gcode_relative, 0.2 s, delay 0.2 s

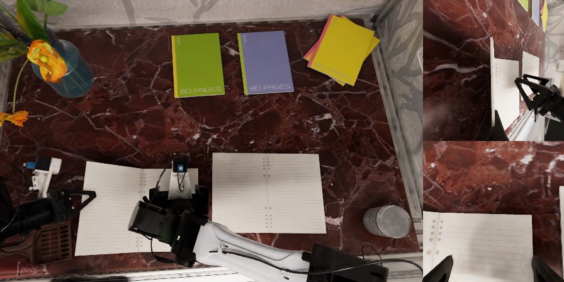R 236 76 42, 57 12 -82, -1 -99 -15, 91. L 229 278 87, 34 -73 -59, 0 -63 78, 2. Camera 154 8 758, 27 -3 -96, -6 -100 2

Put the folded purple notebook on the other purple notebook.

T1 G91 G1 X0.6 Y-28.8 Z16.5 A-5.7 B-2.5 C6.0 S90.8
T2 G91 G1 X7.7 Y0.8 Z3.6 A-0.7 B2.3 C2.4 S0.0
